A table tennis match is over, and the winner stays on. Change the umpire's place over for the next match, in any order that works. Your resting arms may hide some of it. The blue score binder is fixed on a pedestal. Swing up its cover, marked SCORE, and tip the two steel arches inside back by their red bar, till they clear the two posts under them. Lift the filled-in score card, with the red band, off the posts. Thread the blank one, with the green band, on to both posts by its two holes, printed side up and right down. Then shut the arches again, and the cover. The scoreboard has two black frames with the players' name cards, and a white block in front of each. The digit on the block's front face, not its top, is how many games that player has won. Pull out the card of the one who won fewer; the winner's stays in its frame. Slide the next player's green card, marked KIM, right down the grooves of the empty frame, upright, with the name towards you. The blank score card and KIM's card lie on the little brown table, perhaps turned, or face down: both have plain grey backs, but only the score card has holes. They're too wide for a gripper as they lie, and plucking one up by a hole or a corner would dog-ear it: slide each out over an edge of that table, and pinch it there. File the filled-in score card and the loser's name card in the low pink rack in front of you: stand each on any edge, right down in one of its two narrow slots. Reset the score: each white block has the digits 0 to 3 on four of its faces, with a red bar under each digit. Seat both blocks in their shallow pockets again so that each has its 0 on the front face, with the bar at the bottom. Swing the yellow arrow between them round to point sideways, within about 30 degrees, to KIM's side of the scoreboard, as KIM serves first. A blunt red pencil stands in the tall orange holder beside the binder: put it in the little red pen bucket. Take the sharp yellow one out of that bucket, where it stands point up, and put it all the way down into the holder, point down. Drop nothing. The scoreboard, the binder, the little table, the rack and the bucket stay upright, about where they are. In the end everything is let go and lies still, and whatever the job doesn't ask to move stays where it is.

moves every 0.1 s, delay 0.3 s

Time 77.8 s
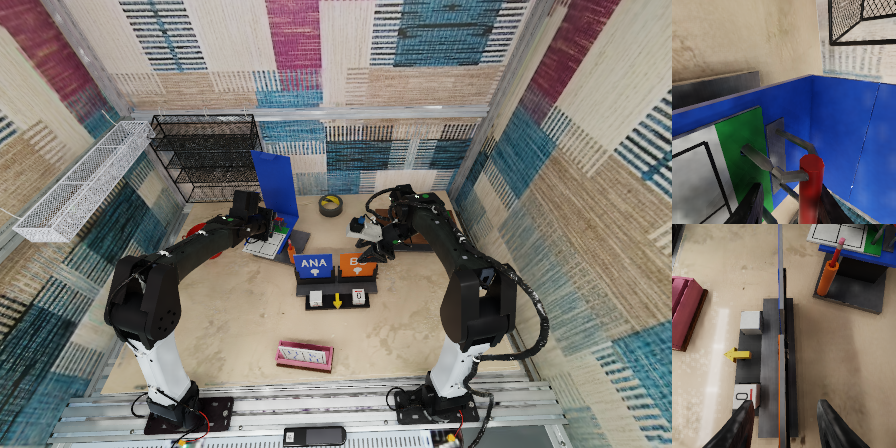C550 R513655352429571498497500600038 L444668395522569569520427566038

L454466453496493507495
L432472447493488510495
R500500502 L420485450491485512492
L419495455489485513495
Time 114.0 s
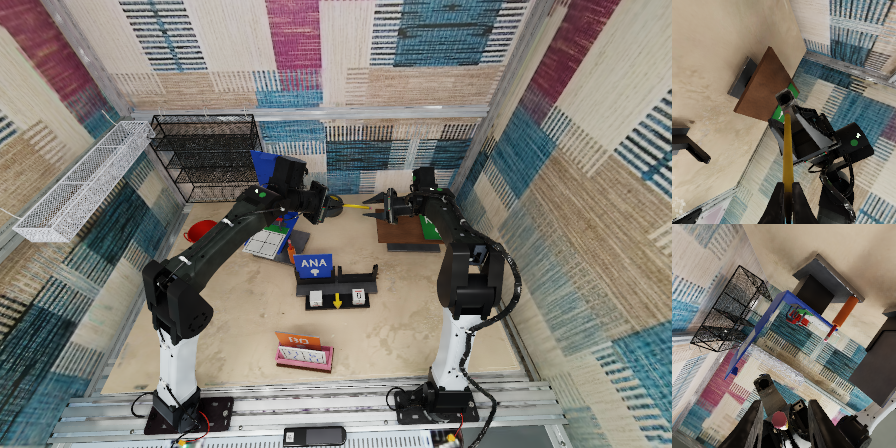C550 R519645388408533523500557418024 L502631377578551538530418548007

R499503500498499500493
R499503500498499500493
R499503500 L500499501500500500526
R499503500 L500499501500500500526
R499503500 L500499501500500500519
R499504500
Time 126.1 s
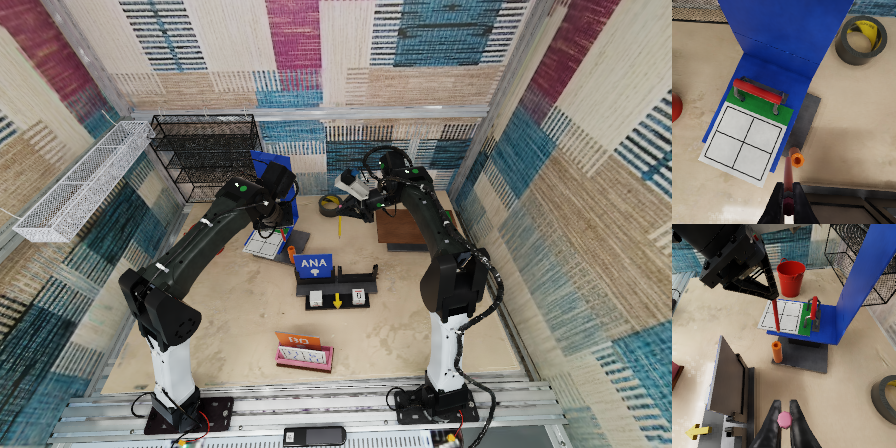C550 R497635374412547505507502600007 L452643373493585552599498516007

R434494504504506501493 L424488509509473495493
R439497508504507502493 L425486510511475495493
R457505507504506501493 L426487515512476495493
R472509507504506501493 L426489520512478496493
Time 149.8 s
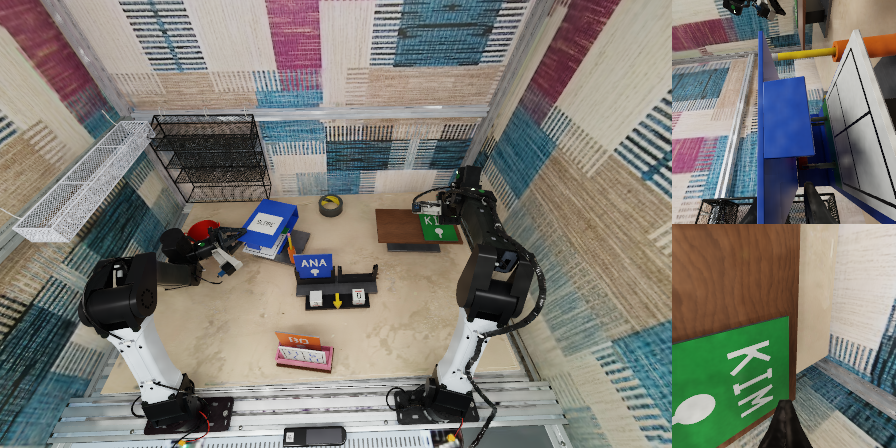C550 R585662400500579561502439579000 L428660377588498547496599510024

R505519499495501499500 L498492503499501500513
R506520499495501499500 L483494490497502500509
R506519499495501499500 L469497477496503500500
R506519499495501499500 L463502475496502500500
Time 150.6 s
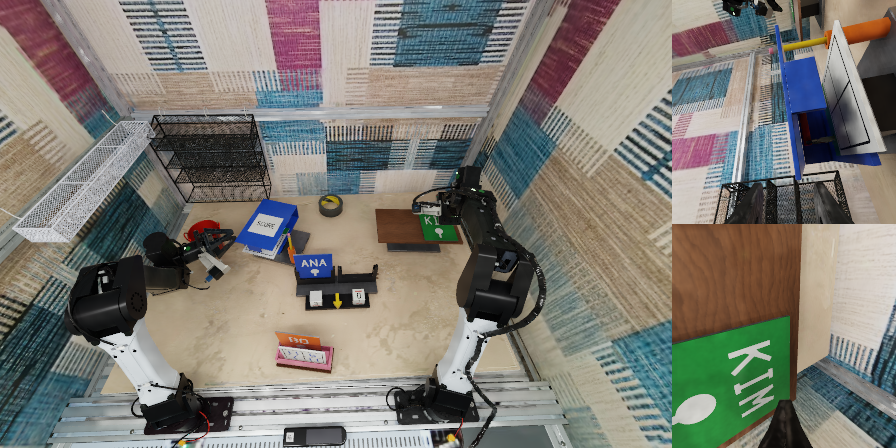C550 R585662400500579561502439579000 L417657373587498550493599515038

R505513499497501499500 L501514505493501497500
R505511499497501499500 L501514505493501497500
R505511499497501499500 L501514505493501497500
R505511499497501499500 L501514504493501497500
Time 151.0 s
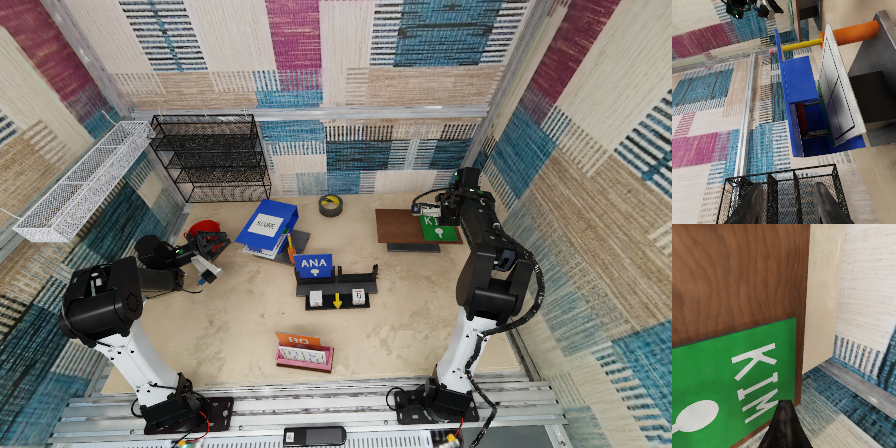C550 R585665400500580559502441580000 L415657371587499549493598516038

R505511499497501499500 L501514504494501498500
R505511499497501499500 L501514504494501498500
R504510499497501499500 L501514504494501498500
R503506499 L500513504494501498500
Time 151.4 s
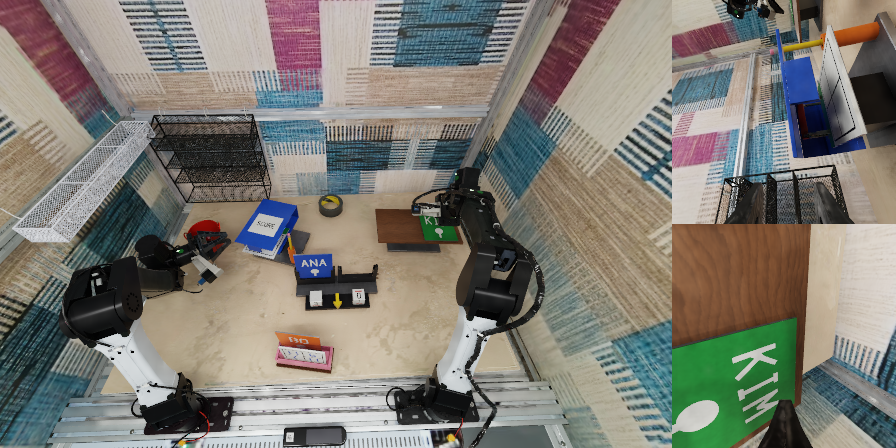C550 R585665400500580559502441580000 L415657371587499549493599515038

R502502499 L500513504494501498500
L500513504495501498500
L500512504495501498500
L500512504495501498500
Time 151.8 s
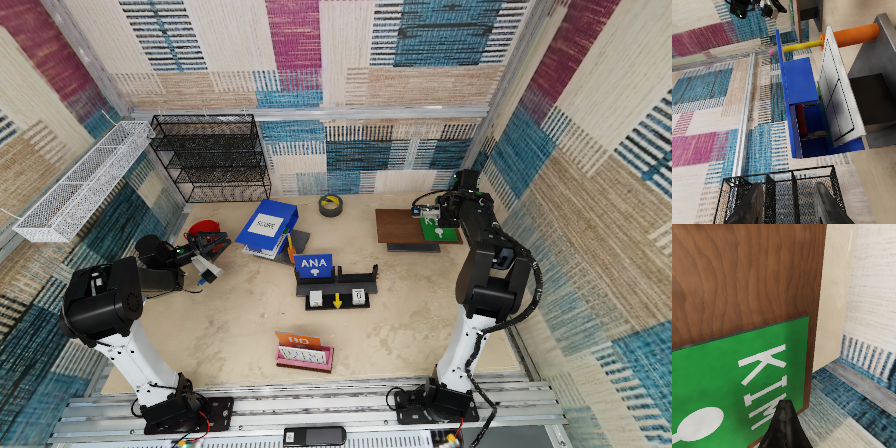C550 R586668400501582557502443582000 L415657371587499549493599514038

L500512504495501498500
L500513504495501498500
L500513504495501498500
R500498500 L500513504495501498500
R500498501 L500513504495501498500
R500498501 L500513504495501498500
R500498501 L500512504495501498500
R500498501 L501510503495501498500
R500498501 L501510503496501498500
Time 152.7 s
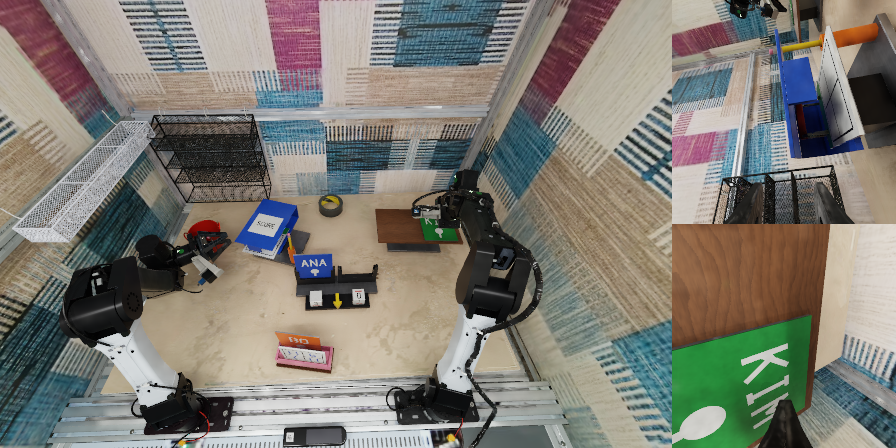C550 R586668400501582557502443582000 L415658371587499549493599514038

R500498501 L501510503496501498500
R500498501 L500510503496501498500
R500498501 L500510503496501499500
R500498501 L500510503496501499500
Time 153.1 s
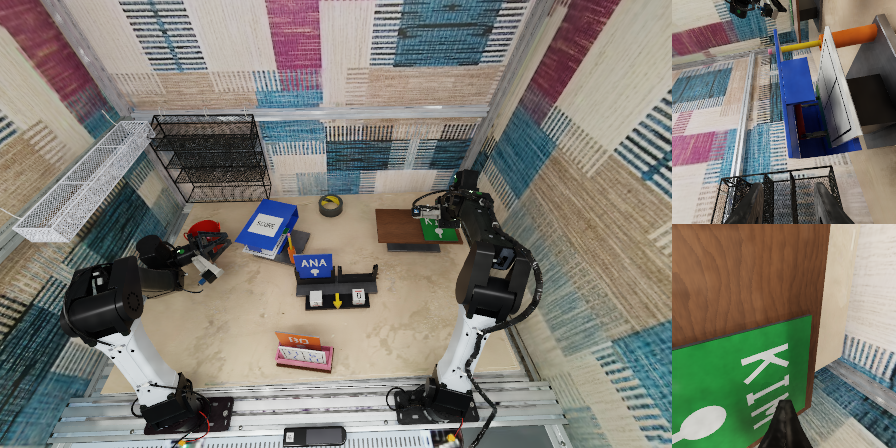C550 R586668400501582557502443582000 L415658371587499549494599514038

R500498501 L500510503496501499500
R500498501 L500509503496501499500
R500498501 L500508503496501499500
L500508503497501499500
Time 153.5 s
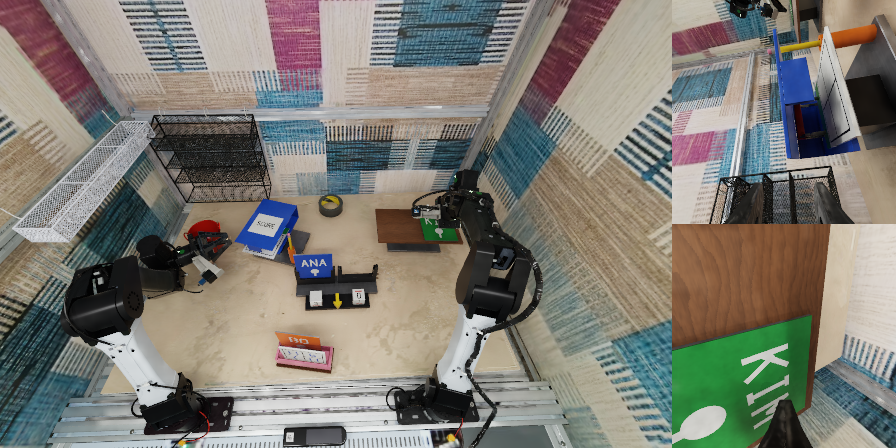C550 R586668400501582557502443582000 L415658371587499549494599513038

L500508503497501499500
L500507503497501499500
L500507502497501499500
R499500508 L500507502497501499500
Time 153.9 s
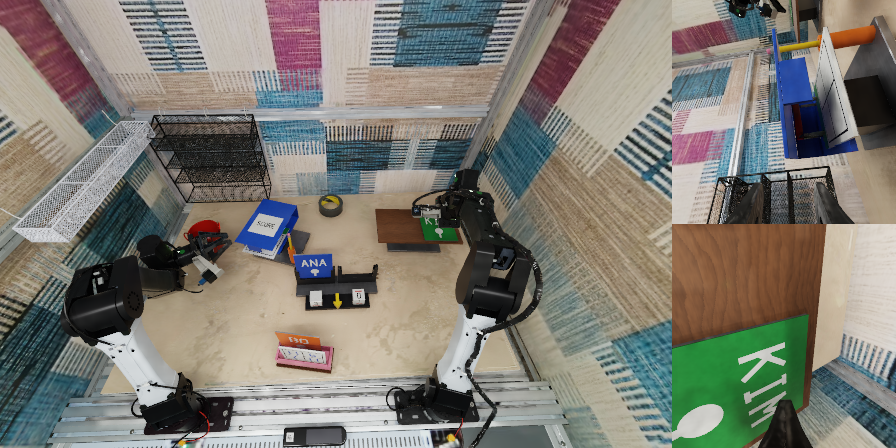C550 R586667400501582557502443582000 L415659371587499549494599512038

R498500516499501500500 L500507502497501499500
R498502525 L500508503497501499500
R498506528498502501500 L500507503497501499500
R497510525497501501500 L500508503497501499500
R495511522498501501500 L500509502497501499500
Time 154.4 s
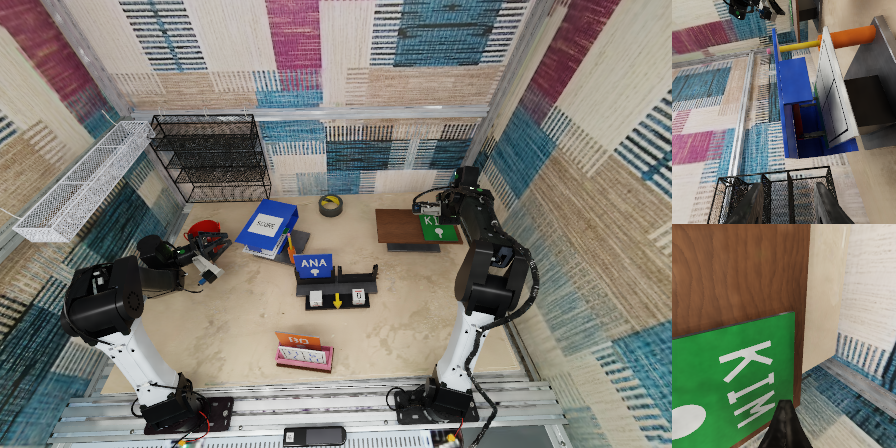C550 R588666405503581559502441581000 L415659371587499549494599512038

R495507512500501501500 L500509502497500499500
R495502504502501500500 L501509502497501499500
R495504501 L501509502497501499500
R495508501 L501509501497501499500
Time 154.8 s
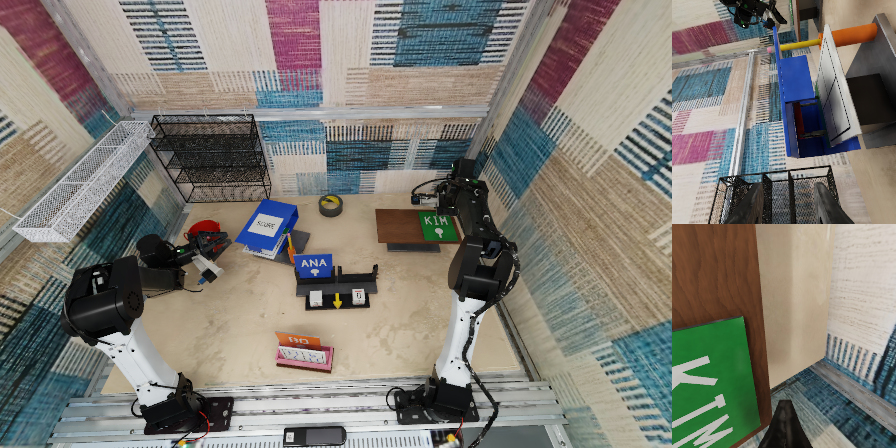C550 R589667413503581559502441581000 L415658371587499549494599513038

R495505501 L500509502497500499500
R495502501503500500500 L500509502497500499500
R495497501503500500500 L500509502497501499500
R495496500 L501509501497501499500
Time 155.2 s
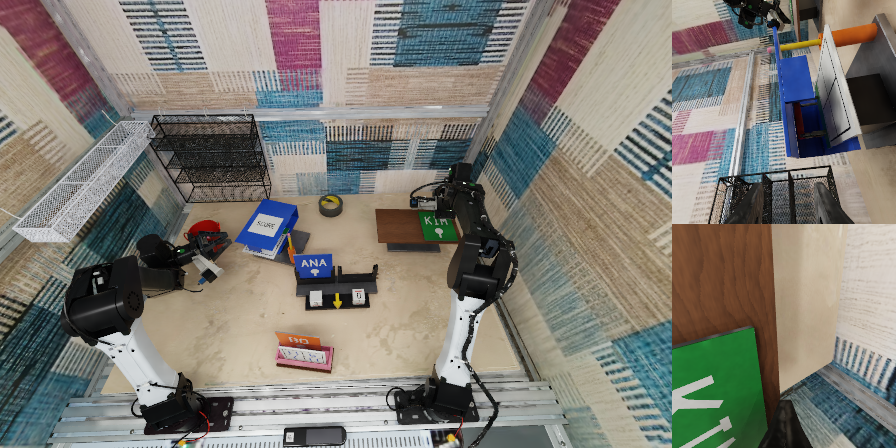C550 R589673413503582557503443582000 L415658371587499549494599513038

R494497499 L501509501497501499500
R495500499500500501500 L500509502497500499500
R496503498 L500509502497500499500
R496506498499500502500 L500509502497501499500
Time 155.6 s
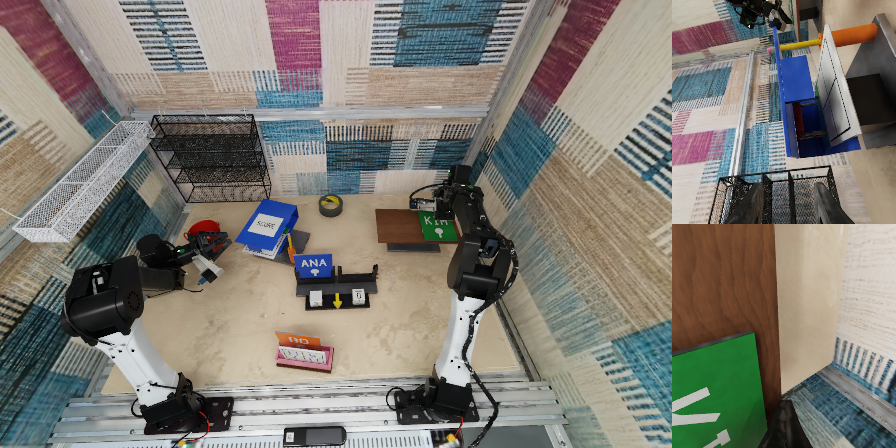C550 R589673414504581558503441581000 L415658371587499549494599513038

R497509498 L501509501497501499500
R497511498498499502500 L501509501497501499500
R496511498 L500509502497500499500
R495511498498499502500 L500509502497500499500
R494510498498499502500 L500509502497501499500
R494510498498499502500 L501509501497501499500
R495510498498499502500 L501509501497501499500
R495511498498499502500 L500509502497500499500
R495510498 L500509502497500499500
R494510499 L500509501497501499500
R494510498498499502500 L501509501497501499500
R495510498 L501509501497501499500
R495510498 L500509502497500499500
R495510498 L500509502497500499500
R495511498498499502500 L500509502497501499500
R495510498 L501509501497501499500
R495510498 L501509501497501499500
R495510498 L500509502497500499500
R496510498 L500509502497500499500
R496510498 L500509502497501499500
R496510498 L501509501497501499500
R495510498 L501509501497501499500
R496510498 L500509502497500499500
R496510498 L500509502497500499500
R496510498 L500509501497501499500
R496510498 L501509501497501499500
R496510498 L501509501497501499500
R497510497 L500509502497500499500
R498509497497500501500 L500509502497500499500
R498509496497500501500 L500509501497501499500
R498509496497500501500 L501509501497501499500
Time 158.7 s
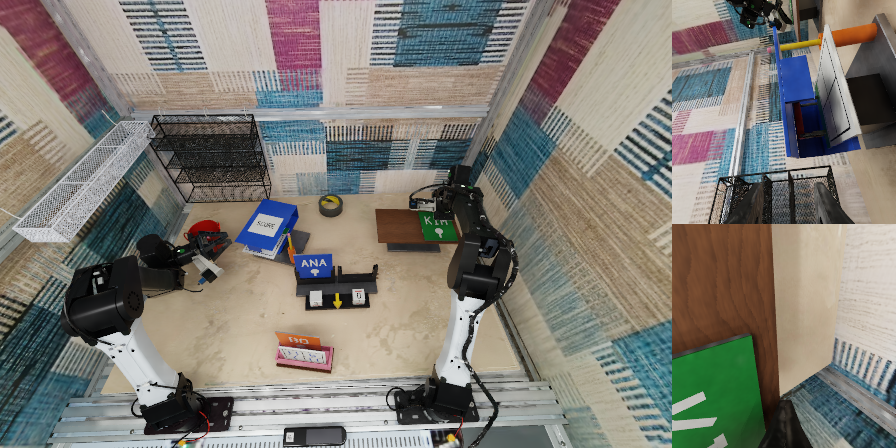C550 R589673414503581559503441580000 L415658371587499549494599513038

R498509496497500501500 L501509501497501499500
R498509496497500501500 L500509502497500499500
R498509496497500501500 L500509502497500499500
R498509496497500501500 L500509502497501499500
R498509496497500501500 L501509501497501499500
R495511492492500501500 L501509501497501499500
R492512488487500501500 L500509502497500499500
R492509490487499501500 L500509502497500499500
R492506489488499501500 L500509501497501499500
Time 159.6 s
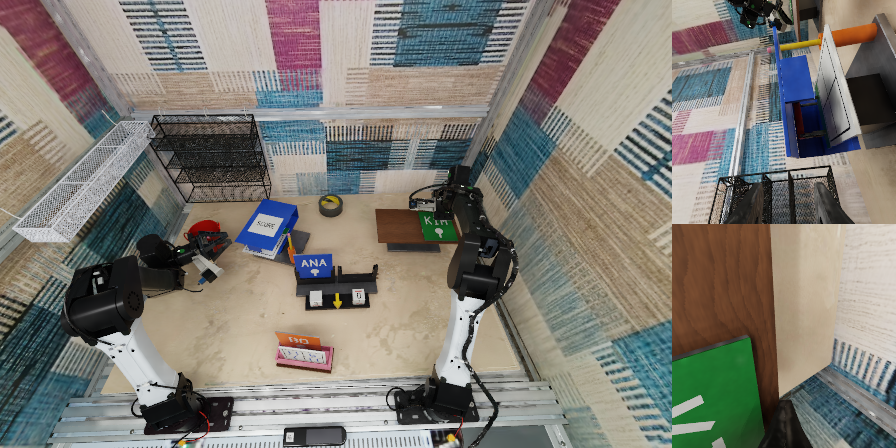C550 R589674414503580560503440580000 L415658371587499549494599513038

R499499482492501500500 L501509501497501499500
R504492477496501499500 L501509501497501499500
R501492472497500500500 L500509502497500499500
R497493467496498501500 L500509502497500499500
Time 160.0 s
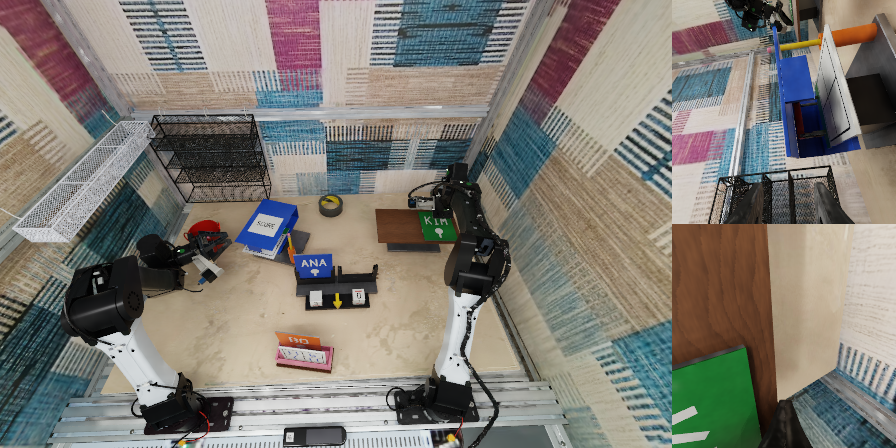C550 R588674415502583555503445583000 L415658371587499549494599513038

R495494463494498501500 L500509502497501499500
R495496462493498502500 L501509501497501499500
R495499462492498502500 L501509501497501499500
R497499466494499501500 L500509502497500499500
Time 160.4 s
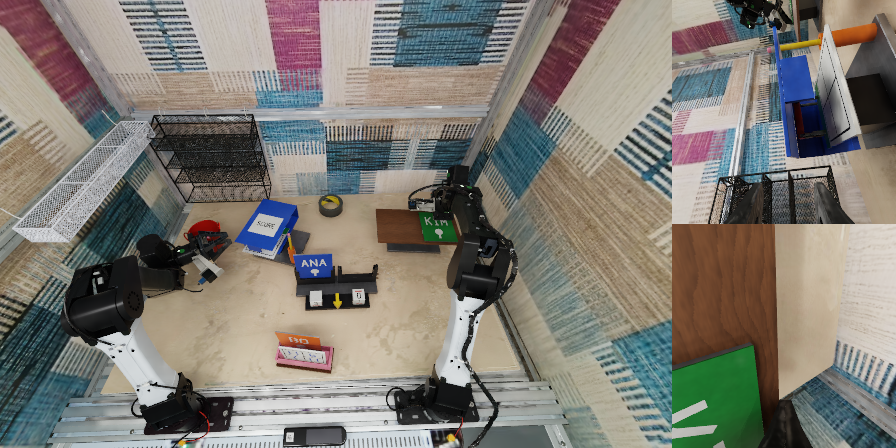C550 R588673413503581558502442581000 L415658371587499549494599513038

R499499468494499500500 L500509502497500499500
R500499469494500500500 L501509501497501499500
R501496476492500501500 L501509501497501499500
R502492482490500501500 L501509501497501499500
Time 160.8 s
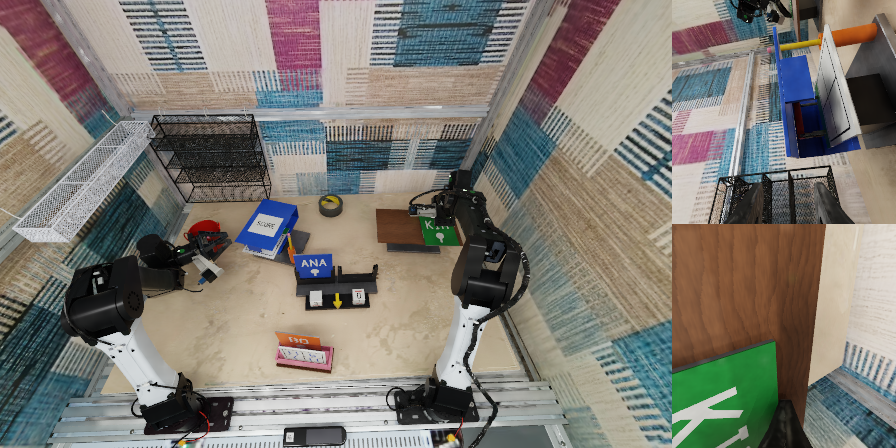C550 R586673404500583556502444583000 L415658371587499549494599513038

R498485489492500501500 L500509501497501499500
R495479498495500501500 L500509502497500499500
R497481500 L500509502497500499500
R500482501 L501509502497501499500
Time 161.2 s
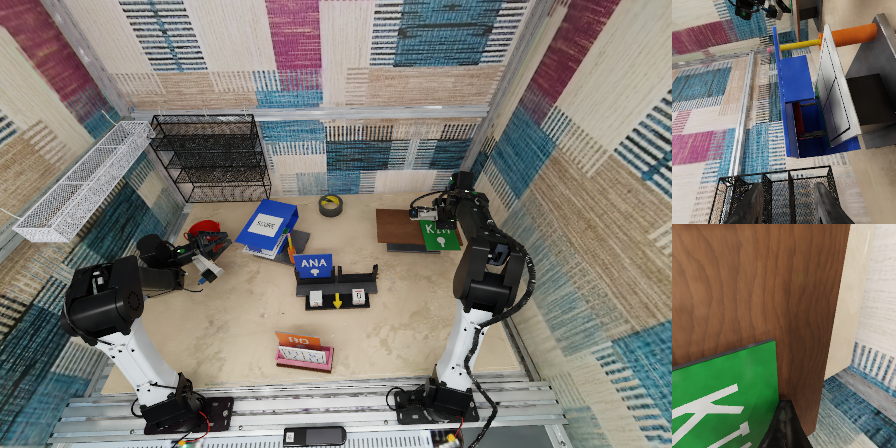C550 R585672400499586550503450586000 L415658371587499549494599513038

R504484500503501498500 L501509501497501499500
R507483502505502496500 L501509501497501499500
R507482503505502496500 L500509501497501499500
R507482504506502496500 L500509502497500499500
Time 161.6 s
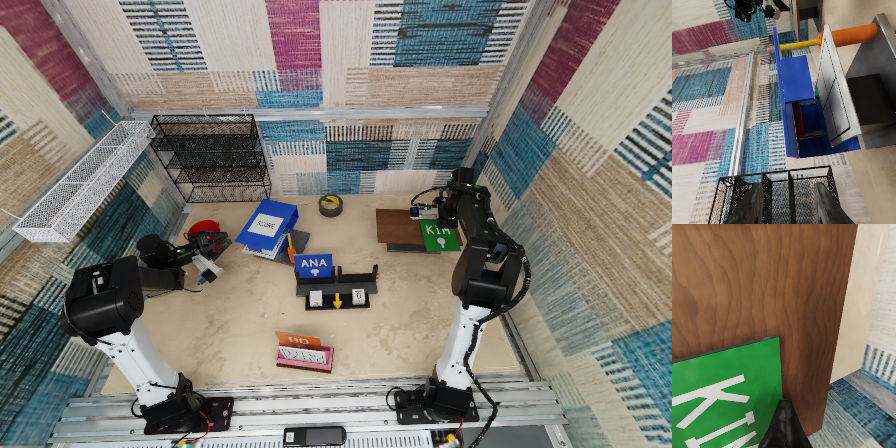C550 R585672399498589546503455589000 L415658371587499549494599513038

R507482503505502496500 L501509502497500499500
R507482503505502496500 L500509502497501499500
R506482503505502496500 L501509501497501499500
R506482503505502496500 L501509501497501499500
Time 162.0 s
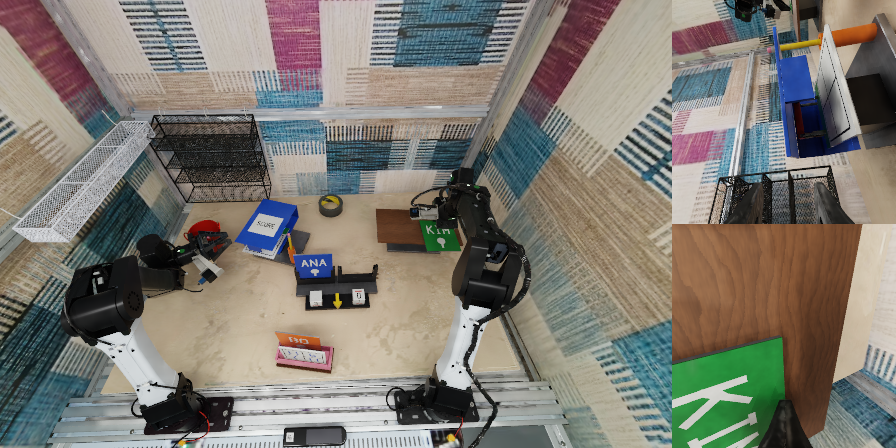C550 R585672399498589546503454589000 L415658371587499549494599513038

R506482503505502496500 L500509502497500499500
R506482502505502497500 L500509502497500499500
R506482502505502497500 L500509501497501499500
R505482502505501497500 L501509501497501499500
R505482502504501497500 L501509501497501499500
R504482502504501497500 L500509502497500499500
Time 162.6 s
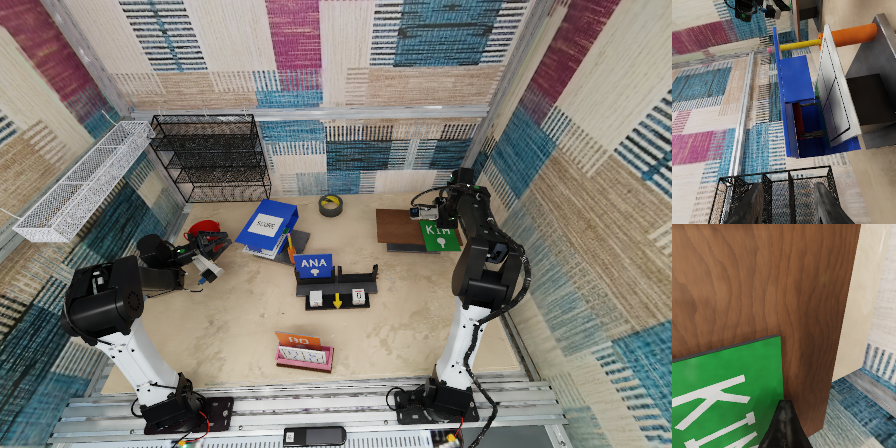C550 R585672399499589546503454589000 L415658371587499549494599513038

R504482502504501497500 L500509502497500499500
R504482502504501497500 L500509501497501499500
R505482502504501497500 L501509501497501499500
R505482502504501497500 L501509501497501499500
R504482502504501498500 L500509502497500499500
R503482502504501498500 L500509502497500499500
R503482502504501498500 L500509501497501499500
R502482502504500498500 L501509501497501499500
R503482502504500498500 L501509501497501499500
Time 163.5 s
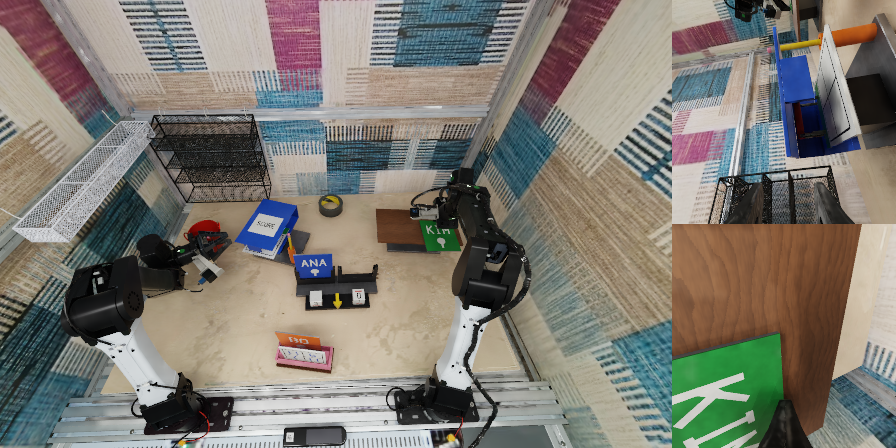C550 R586672399500589546503454589000 L415658371587499549494599513038

R502482502504500498500 L500509502497500499500
R502482502504500498500 L500509502497500499500
R502482502504500498500 L500509501497501499500
R502482502504500498500 L501509501497501499500
R502482502504500498500 L500509501497501499500
R502483502504500499500 L500509502497500499500
R501483503504500499500 L500509502497500499500
R500486503504500499500 L500509502497500499500
R500490503503500500500 L501509501497501499500
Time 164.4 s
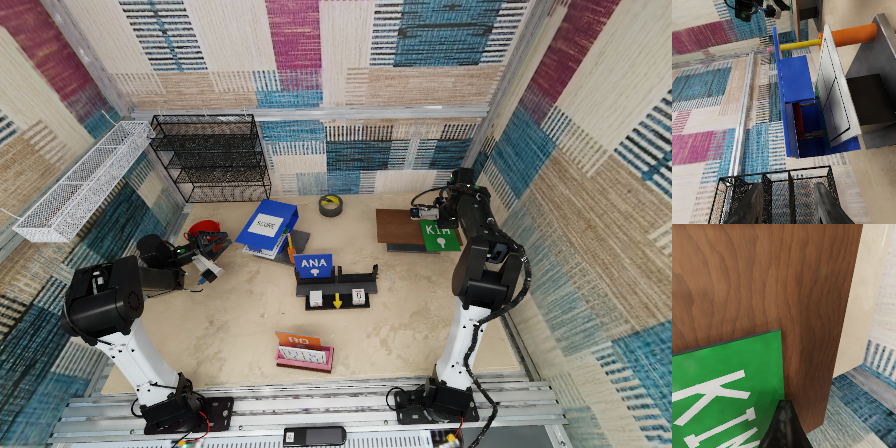C550 R586671399501589546503454589000 L415658371587499549494599513038

R500492502 L501509501497501499500
R500493502 L501508501497501499500
R499494503 L501506501
R499494503 L500506501
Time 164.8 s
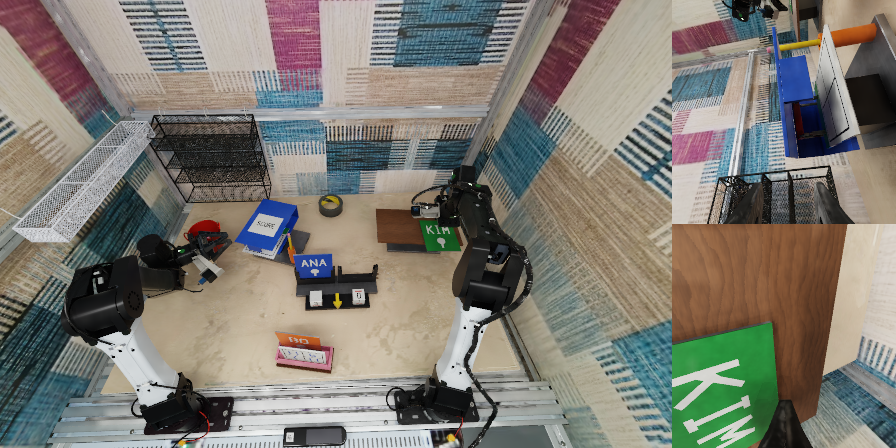C550 R586669399502588548503452588000 L415659372587499549494599512038

R499494503 L500506501
R500474500505499502506 L497506499486494493500
R500455498507499503506 L495506496474488487500
R499454492514498505511 L499506486460482480500
R500462486520497507510 L503500478452477476500
R501480475522496506515 L510501472450472475505
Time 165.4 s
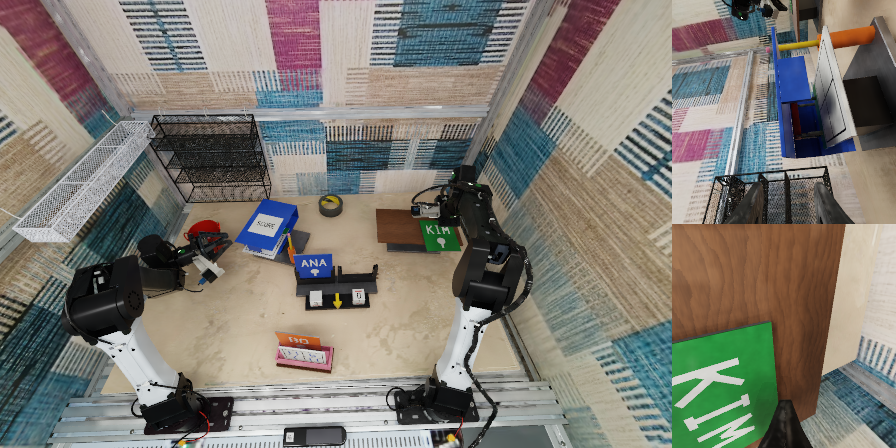C550 R586666399502587549503451587001 L415661371586500551498600503038

R503490477523495504510 L515510470448469474505
R503493478525496500515 L530520470450468477506
R503491479527496497510 L540525473454467480500
R501485474530497497516 L547521478463470486500
